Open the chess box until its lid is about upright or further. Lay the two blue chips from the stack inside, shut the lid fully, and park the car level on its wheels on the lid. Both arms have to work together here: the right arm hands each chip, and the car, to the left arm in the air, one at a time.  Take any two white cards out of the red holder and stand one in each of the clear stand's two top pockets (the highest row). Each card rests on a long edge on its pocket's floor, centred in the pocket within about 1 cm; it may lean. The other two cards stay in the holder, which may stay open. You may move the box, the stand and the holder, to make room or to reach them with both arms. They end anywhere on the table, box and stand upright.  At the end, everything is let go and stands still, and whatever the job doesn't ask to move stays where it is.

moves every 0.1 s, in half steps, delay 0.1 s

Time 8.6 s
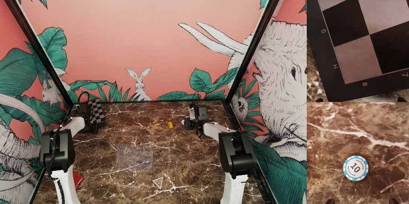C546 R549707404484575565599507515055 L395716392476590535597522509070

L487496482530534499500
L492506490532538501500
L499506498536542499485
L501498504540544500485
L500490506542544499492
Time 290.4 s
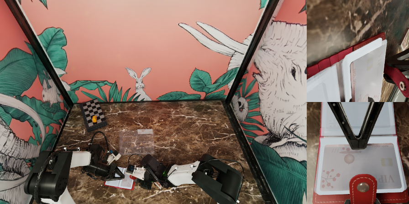C546 R472717321431571513518499598021 L457719324577563490562422491016

L504496499502498527500
L502498499502496533500
L502502499503496535500
L500504500501496530500
L498504501501494525500
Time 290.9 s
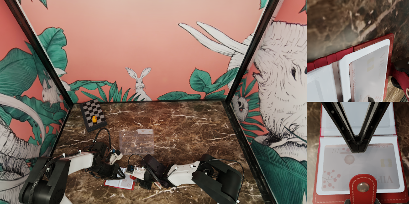C546 R472717321431571513517498598021 L458719324563577492576436487016

L496506501500494522500
L494506500500496523500
L494506500500496517500
L494506500499496513500
L494504500499496509500
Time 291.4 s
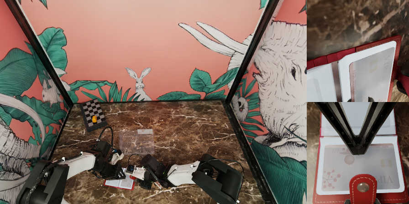C546 R472717321431571513517498599021 L458719324556582493582443488016

L494504500498498507500
L494504500498498507500
L494504500498498507500
L494504500498498507500
L494504500
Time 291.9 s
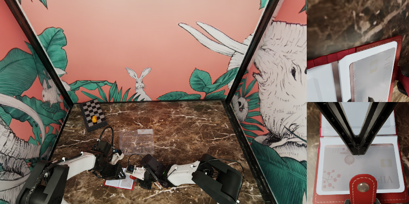C546 R472717321431571513517498599021 L458719324555583493582444488016

L496504500
L496504500
L496504500
L496504500
L496502501
L496504500
L496502500
L496502501
L496502500
L497502499
L498502501
L500502500
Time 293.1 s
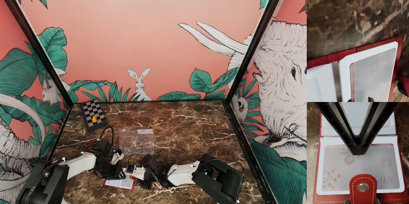C546 R472717321431571513517498599021 L458719324554584493583445489016

L500500500499500492500
L500496500499500481500
L500494500498500471500
L501490497497502463500
L503488497498502460500
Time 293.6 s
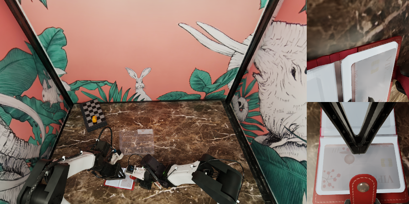C546 R472717321431571513517498599021 L457719324561579491578438492016

L503486497500504460500
L506484498501504459500
L506482498501504459500
L507482497504504466500
L508484499506504476500
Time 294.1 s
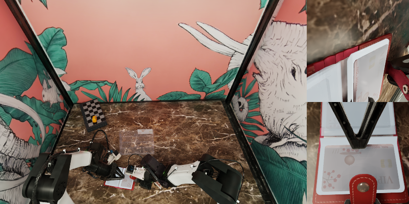C546 R472717321431571513517498599021 L457719324575566489565425495016

L508484499507504485500
L508486499505502485500
L508486499503502486500
L508486499503502486500
L508486499502500489500
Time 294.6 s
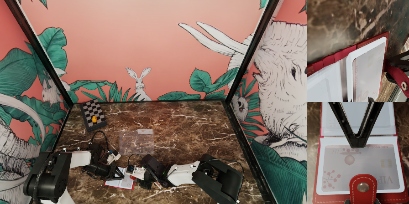C546 R472717321431571513517498599021 L457719324576564489564423493016

L509486501502500489500
L508486505503500490500
L505488509505500492500
L505490509504500494500
L504494509
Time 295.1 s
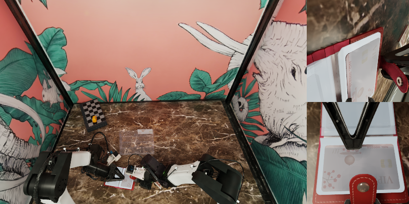C546 R472717321431571513517498599021 L457717323578561488561421493016

L501496508
L499498509
L499498509
L499498509
L500500506
hold
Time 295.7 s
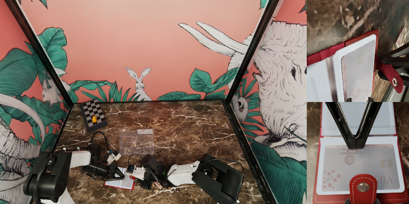C546 R472717321431571513517498599021 L458717323579560489560420492016

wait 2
L496504501503500514500
L496506501503500525500
L494506502505500536500
L494506502507498542500
L493512503507498540500
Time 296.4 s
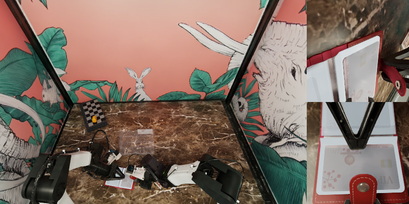C546 R472717321431571513517498599021 L458717324572569489568428490016

L491516504504496539500
L490520502502494538500
L491518504503494537500
L491514505504496528500
L493512505503496520500
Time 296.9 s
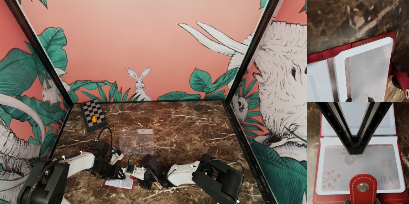C546 R472717321431571513517498599021 L458718323559580491580441488016

L495512504503496514500
L497512503503496514500
L499512503505498513500
L501510502504498511500
L501510502504500509500
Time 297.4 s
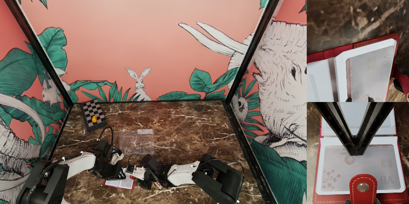C546 R472717321431571513517498599021 L458718323556582491581443490016

L501510502504500509500
L501510502504500509500
L501510502505500507500
L501510502505500507500
L501510502505502507500
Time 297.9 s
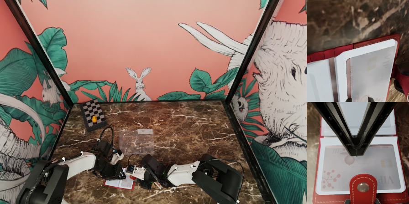C546 R472717321431571513517498599021 L458718323556583491582444490016

L501510502505502507500
L501510502505502507500
L501510502505500507500
L501510502505500507500
L501510502505500507500
L501510502505502507500
L501510502505502507500
L496506501505502507500
L493502503505500507500
L488504502505500507500
L486506503505500507500
L486508503505500507500
L490512502505502507500
L490512502503502507500
L490510502503502507500
L490510502503502507500
L490510502505502507500
L490510502503502507500
L490510502502500506500
L492510501
L493508498
L496504495
L498504494
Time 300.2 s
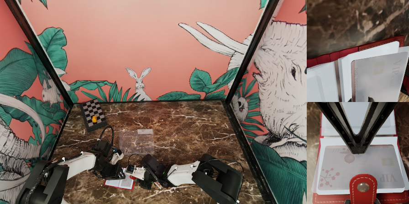C546 R472717321431571513517498599021 L457719324554584493583446489016

L499504496
L499504496
L499504496
L499504496
L499504496
L499504496
L499504496
L499504496
L499504496500500504500
L499504496500500511500
L499506496501500515500
L495506498501498519500
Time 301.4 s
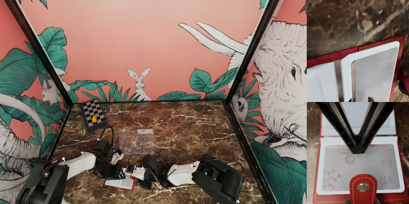C546 R472717321431571513517498599021 L457719324553585493584447488016

L495506498500498517500
L495504498499498513500
L497504497497498510500
L499504496497498510500
L501504497497498510500
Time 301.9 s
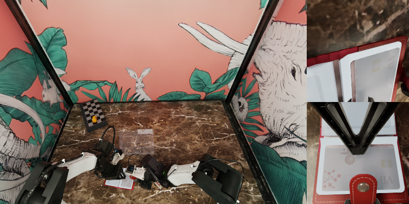C546 R472717321431571513517498599021 L457719324549587494586450487016

L503504497497498508500
L505504496498498505500
L505504496
L505504496
L505504496
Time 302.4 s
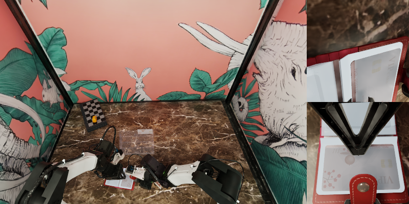C546 R472717321431571513517498599021 L457719324548588494587452487016

L505504496
L505504496
L505504496
L505504496
L505504496
L505504496
L505504496
L505504496
L505504496
L505504496
L505504496
L507504495497498497500
L507502495496498491500
L507502495495498487500
L507502495495498481500
L509502495496500484500
L509502495496502489500
L509502495497502493500
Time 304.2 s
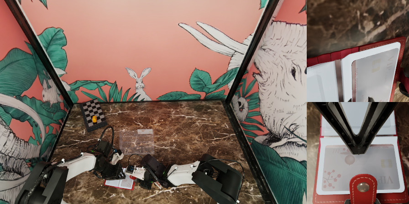C546 R472717321431571513517498599021 L457719324553585494584447489016

L509502495498502494500
L509502495496502495500
L509502495496502495500
L509502495496502495500
L509502495496502495500
L509502495496502495500
L507502495496502495500
L507502495496502495500
L507502495498502494500
L509502495
L509502495496502495500
L509500495497502493500
L509498495497502493500
L509498495496502491500
L509498495497502493500
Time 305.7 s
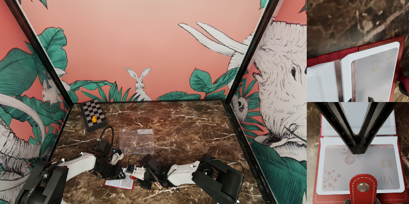C546 R472717321431571513517498599021 L457719324553584494584446489016

L509498495495502493500
L509498495495502493500
L509498495495502493500
L509498495495502493500
L509498495496502495500
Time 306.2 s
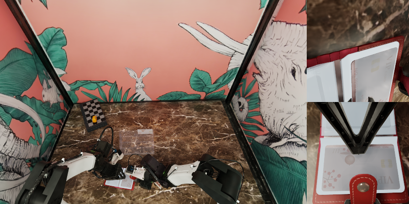C546 R472717321431571513517498599021 L457719324554584493583445489016

L509498495496502495500
L509498495496500495500
L509498495496500495500
L509498495496500495500
L509498495496500495500
L509498495496500495500
L509498495496500495500
L509498495496500495500
L509498496496500495500
L511498496496500495500
L513498495496500495500
L513498495496500495500
L511498496496500495500
L511498496496500495500
L511498496496500495500
L511500496496500495500
L513498495496500495500
L511498496496500495500
L511498496496500495500
L511498496496500495500
L511498496496500495500
L511498496496500495500
L513498495496500495500
L511498496496500495500
L511498496496500495500
L509496496496500495500
L509494496496500495500
L509492496496500495500
L509492496496500495500
L509492496496500495500
L509492496496500495500
L509492495496500495500
L509492496496500495500
L509492496496500495500
L509492496496500495500
L509492495496500495500
L509492496496500495500
L509492496496500495500
L509492496496500495500
L509492496496500495500
L509492496496500495500
L507492497496500495500
L507490497496500495500
L507490495496500495500
L509488495496500495500
L509488495496500495500
L509488495496500495500
L507488497498500494500
L507488497498500494500
L507488497
L507488497
L507488497
L507490497
L507490497
L506490500
L506490500
L506492500
L506494500
L504496500
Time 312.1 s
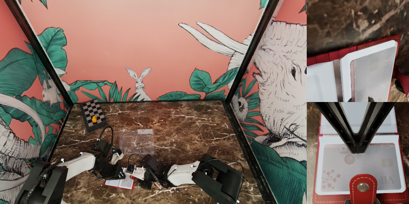C546 R472717321431571513517499598021 L458718324555583493583445489016

L504498500
L504498500
L504498500
L504498500
L504498500
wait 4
L503502501
L503506501
L503508501500500500500
L500512500
L500514500
L500518500499500503500
L500516500
L500516500
L500514500
L500514500
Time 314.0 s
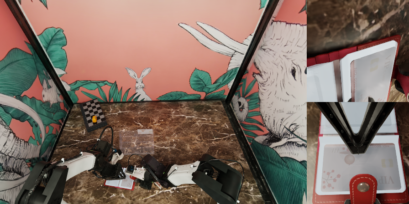C546 R472717321431571513517498599021 L458718324555583493582444490016

L500514500
L500514500
L500512500
L500508500
L499508498
L500508500
L500508500
L499508498
L499508498
L500508500
L500508500
L499508498
L500508500
L502504499502502499500
L504500499
L504498499499502487500
L502496499500502478500
L504492499499502468500
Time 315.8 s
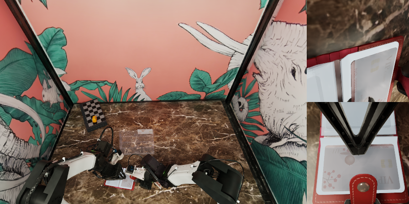C546 R472717321431571513517498599021 L458719324557582492581442492016

L504490499499504464500
L504490499500504466500
L504488499501504468500
L504488499501504470500
L504488499501504470500
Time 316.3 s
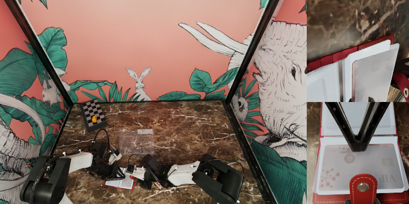C546 R472717321431571513517498599021 L457719324571570490570428495016

L504486499501504470500
L504484499503504469500
L504486499503504475500
L504486499504504483500
L504486500505504490500
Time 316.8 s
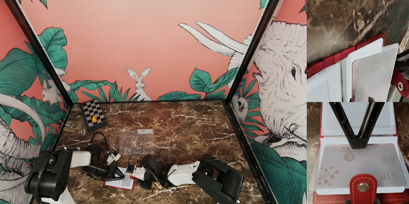C546 R472717321431571513517498599021 L457719324580560490560420495016

L504486499503504492500
L504486500503504492500
L504486499502502493500
L504486499501502491500
L504486500501502491500
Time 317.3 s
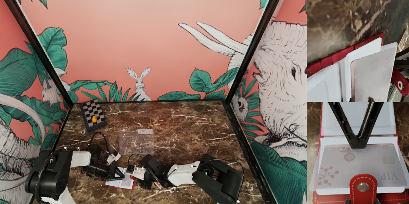C546 R472717321431571513517499598021 L457718324580560490559420494016

L504486499501502491500
L504486499500502494500
L504486500500502494500
L504486499500502494500
L504486499500502494500
L504488499500500494500
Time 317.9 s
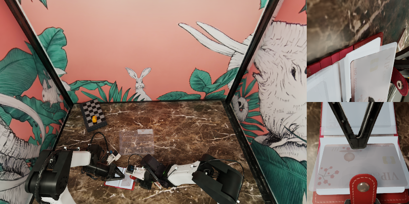C546 R472717321431571513517499598021 L457718324580559490559420493016

L504490499500500494500
L504490499500500494500
L504490499500500494484
L502492499500500494484
L504492499500502494495
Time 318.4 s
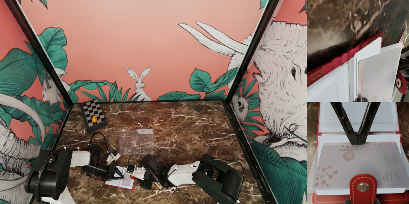C546 R472718322432572514518498598021 L457718324580559490559419493000

L505494496500502494500
L505496496500502494500
L505496496498502494500
L503498497
L503498497
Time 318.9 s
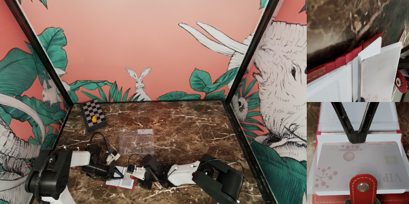C546 R472718322432572514518498598021 L457718324581558490558419493000

L503500497
L501500497
hold
hold
hold
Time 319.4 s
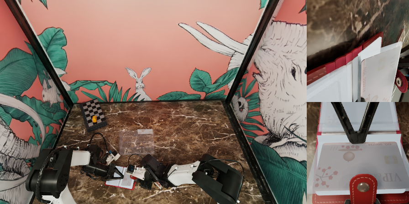C546 R472718322432572514518498598021 L457719324581557490557418493000

L503500497
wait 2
L503500497
L503500497
hold
L503498497
L503498497
L503498497
L503500497
L499498498
L497498497
L493496498
L490496497
L489496498
L484496497
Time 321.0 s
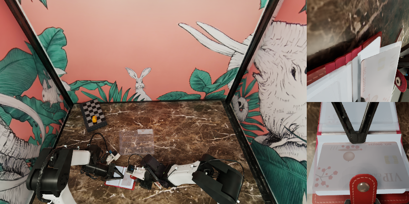C546 R472718322432572514518498598021 L457718325582556490556417492000

L482496498
L481494496
L483496496
L485498495
L487500494
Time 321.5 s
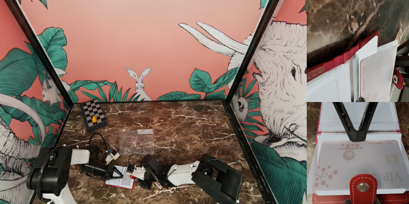C546 R472718322431571514518498598021 L456718325583555490555417491000

L487500494
L487500494496500506500
L487502494498500505500
L490504495
L492506497
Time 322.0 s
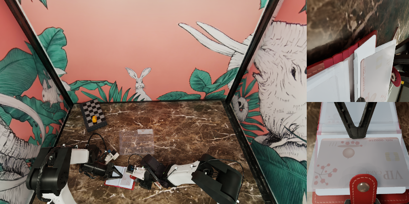C546 R472718322431571514518499598021 L455717325583555489554416492000

L494506496500500506500
L495506498
L494506500
L494506500
L496506500
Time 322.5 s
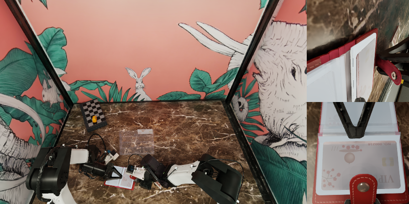C546 R472717322431571514517498598021 L455717324583555489555417493000

L496504501
hold
hold
hold
hold
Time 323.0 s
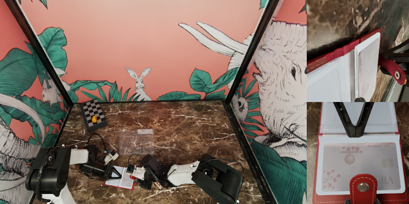C546 R472717322431571514517498598021 L454718324582557489556418492000

hold
hold
hold
hold
L500500496500502504516
L502500493500502511516
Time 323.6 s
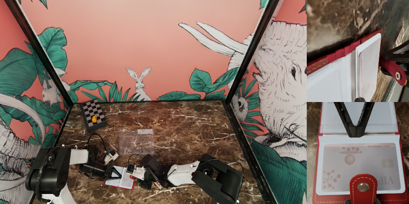C546 R472717322431571514517498598021 L454718324581557489557418492004

L502500489502502516512
L503504486501502519500
L505506485500504522500
L504508488500504522500
L501510491500502517500
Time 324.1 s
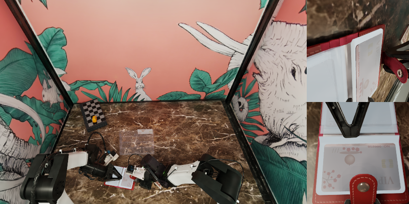C546 R472717322431571513517498598021 L454717323575565490565424490015

L502512493500502511500
L501516497498502505500
L504516499
L504512499
L505512496
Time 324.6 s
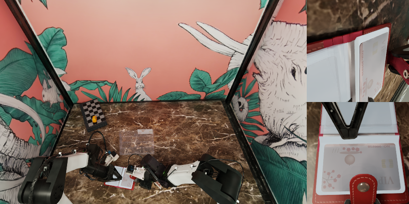C546 R472717322431571513517498598021 L454718322573568491567427490015

L504512494
L504510494
L506510493
L508508493
L509506496
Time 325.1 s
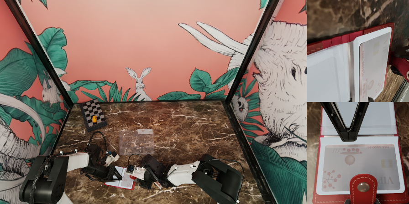C546 R472717322431571514517498598021 L455719322572568489568427490015

L508502499
L507502497
L507502497
L507502497
L506502498
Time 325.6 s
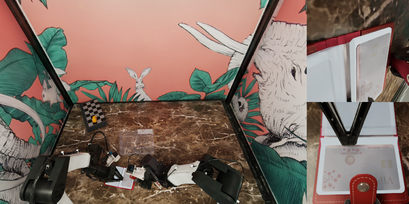C546 R472717322431571514517498598021 L456719322572568489568427491015

L503502497
L503502497
L503502497
L503502497
L503502497
L503502497
L503502497
L503502497
L503502497
L503502497
L503502497
L504502499
L503500501
L505500502
L506500504
L507500506
L509500507
L510500509
L511500511
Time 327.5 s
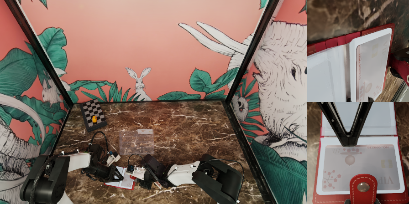C546 R472717322431571514517498598021 L456719322572569489568427492015

L511500511
L506502511
L502502512
L502500510
L502500510
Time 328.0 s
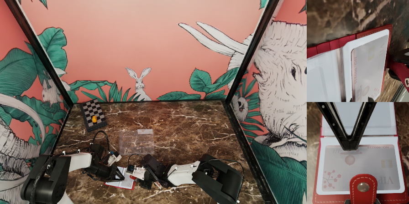C546 R472717322431571514517498598021 L457719322572568488568427491015

L502500510
L502500510
L501500508
L501500508
L501500508
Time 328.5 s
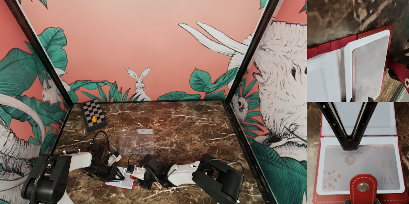C546 R472717322431571514517498598021 L457719322572568488568427492015

L501500508
L501500508
L501500508
L501500508
L502500510
L505500513
L506500515
L508500514
L508500516506502500500
L509500518506502500500
L509500518508502499500
